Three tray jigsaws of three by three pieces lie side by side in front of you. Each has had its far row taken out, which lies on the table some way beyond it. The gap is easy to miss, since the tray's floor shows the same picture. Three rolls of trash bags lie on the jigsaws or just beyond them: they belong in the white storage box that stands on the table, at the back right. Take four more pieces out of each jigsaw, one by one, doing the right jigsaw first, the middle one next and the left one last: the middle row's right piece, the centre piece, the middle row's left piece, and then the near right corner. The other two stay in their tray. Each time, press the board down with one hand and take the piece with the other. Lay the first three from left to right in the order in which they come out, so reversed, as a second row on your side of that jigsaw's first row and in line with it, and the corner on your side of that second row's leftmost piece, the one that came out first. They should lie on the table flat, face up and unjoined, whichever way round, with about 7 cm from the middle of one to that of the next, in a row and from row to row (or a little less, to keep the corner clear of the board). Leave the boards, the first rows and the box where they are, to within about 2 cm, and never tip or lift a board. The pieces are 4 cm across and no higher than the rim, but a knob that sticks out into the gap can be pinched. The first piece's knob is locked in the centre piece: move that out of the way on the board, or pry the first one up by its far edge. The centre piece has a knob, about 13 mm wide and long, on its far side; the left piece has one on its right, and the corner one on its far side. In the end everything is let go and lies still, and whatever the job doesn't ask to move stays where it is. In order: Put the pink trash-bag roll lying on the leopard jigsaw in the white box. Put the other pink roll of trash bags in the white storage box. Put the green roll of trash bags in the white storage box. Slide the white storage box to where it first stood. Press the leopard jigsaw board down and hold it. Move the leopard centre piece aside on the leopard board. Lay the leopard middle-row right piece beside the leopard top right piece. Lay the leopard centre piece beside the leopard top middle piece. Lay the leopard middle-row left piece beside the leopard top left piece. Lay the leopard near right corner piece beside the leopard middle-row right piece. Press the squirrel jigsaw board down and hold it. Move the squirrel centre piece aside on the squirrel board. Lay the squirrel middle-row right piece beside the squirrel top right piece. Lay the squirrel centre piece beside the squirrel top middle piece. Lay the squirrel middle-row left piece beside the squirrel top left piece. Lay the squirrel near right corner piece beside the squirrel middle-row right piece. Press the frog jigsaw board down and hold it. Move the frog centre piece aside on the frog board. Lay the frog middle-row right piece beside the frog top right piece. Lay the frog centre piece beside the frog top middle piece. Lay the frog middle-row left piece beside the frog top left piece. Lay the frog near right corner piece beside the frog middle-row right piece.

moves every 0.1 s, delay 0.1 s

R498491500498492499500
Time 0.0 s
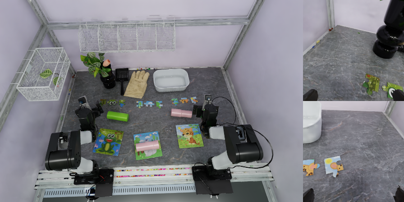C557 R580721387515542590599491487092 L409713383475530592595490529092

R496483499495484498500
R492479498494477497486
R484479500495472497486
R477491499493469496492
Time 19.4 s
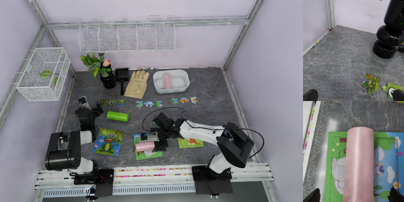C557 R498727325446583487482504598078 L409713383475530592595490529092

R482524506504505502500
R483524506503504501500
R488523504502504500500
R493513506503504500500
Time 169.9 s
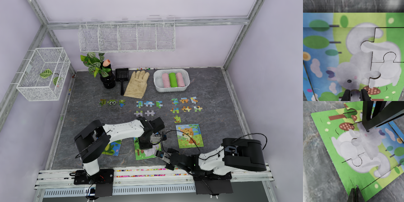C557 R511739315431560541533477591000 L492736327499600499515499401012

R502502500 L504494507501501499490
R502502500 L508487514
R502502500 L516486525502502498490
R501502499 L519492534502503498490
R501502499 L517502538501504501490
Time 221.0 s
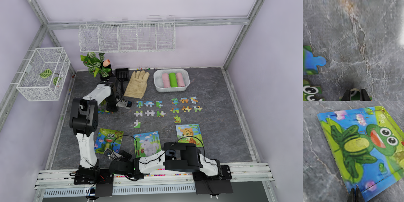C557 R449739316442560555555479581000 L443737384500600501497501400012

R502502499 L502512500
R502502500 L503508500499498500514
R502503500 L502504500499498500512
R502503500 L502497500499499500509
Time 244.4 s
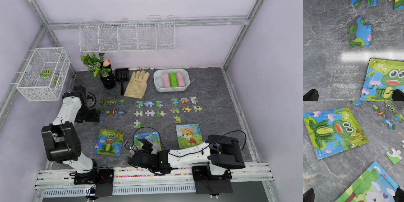C557 R476718318442560555554478581092 L414719355500600500600500499091

L499504489
L499505487
L499504489
L499504492
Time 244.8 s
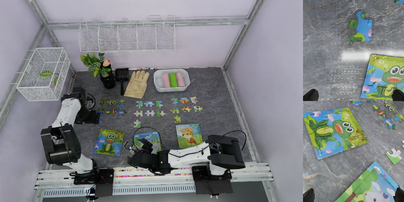C557 R476718318442560555554478581092 L414719353500600500600500499091

L499504494
L500505495
L500505495
L500505495
L500505496
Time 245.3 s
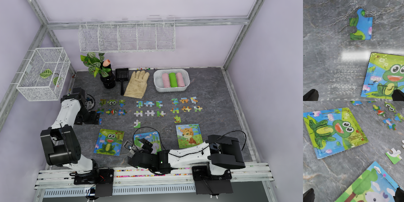C557 R476718318442560555554478581092 L414719352500600500600500499091

L500504497
hold
hold
L500500502
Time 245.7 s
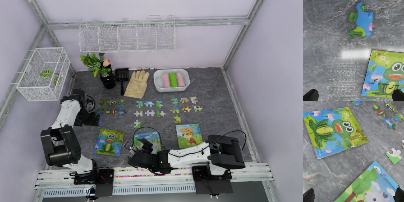C557 R476718318442560555554478581092 L414720351500600498600500498091

L500500502
hold
hold
hold
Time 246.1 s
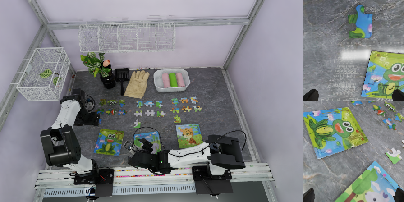C557 R476718318442560555554478581092 L414720351501600499600499498091

hold
hold
hold
hold
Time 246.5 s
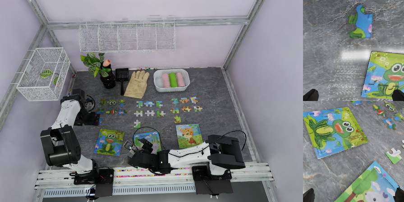C557 R476718318442560555554478581092 L414720352501600499600499498091

hold
hold
hold
hold
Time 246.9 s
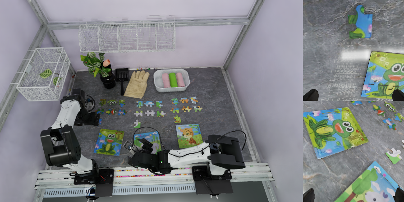C557 R476718318442560555554478581092 L414720352501600499600499498091

hold
hold
hold
hold
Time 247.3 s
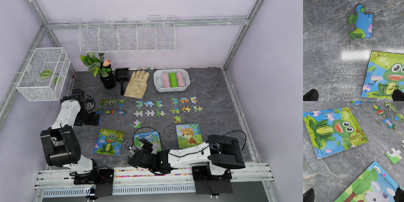C557 R476718318442560555554478581092 L414720352501600499600499498091

done
